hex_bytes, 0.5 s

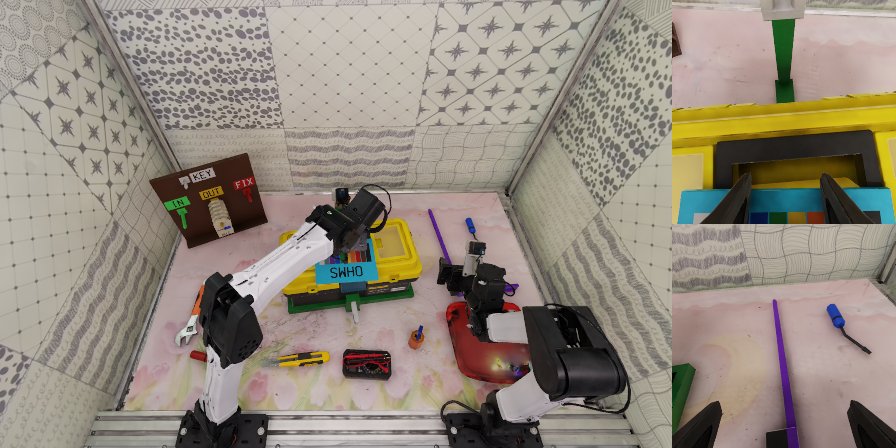R 328 810 500, 0 38 92, 100 7 -2, 93. L 4 694 508, -3 81 59, 100 1 5, 51. Camera 895, -2 78 62, 100 2 0

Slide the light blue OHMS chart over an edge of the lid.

80080080080080080000080E7F67FF804800806747
